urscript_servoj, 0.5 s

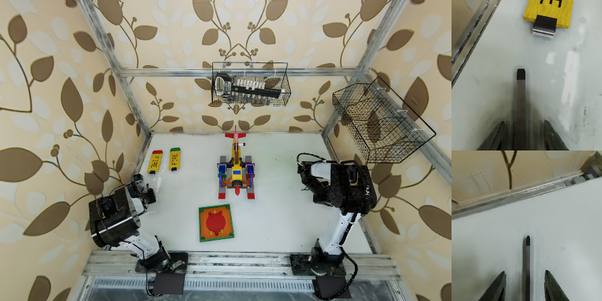R joints -2 111 60 -56 46 115, 256 -436 40, -22 -71 -67, -94 33 -3, 36. L joints 32 91 23 20 10 8, 302 455 16, 66 20 -73, 31 -95 2, 36. Camera -124 31 871, 64 3 -77, 2 -100 -2
servoj([-0.0382, 1.9375, 1.0517, -0.9777, 0.8070, 2.0145]) # right
rq_move(159) # right
servoj([0.5636, 1.5909, 0.3987, 0.3568, 0.1731, 0.1476]) # left
rq_move(157) # left

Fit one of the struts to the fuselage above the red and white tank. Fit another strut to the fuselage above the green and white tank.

servoj([-0.0468, 1.9487, 1.0478, -1.0051, 0.8267, 2.0131]) # right
rq_move(157) # right
servoj([0.5563, 1.5638, 0.4096, 0.4235, 0.1593, 0.1426]) # left
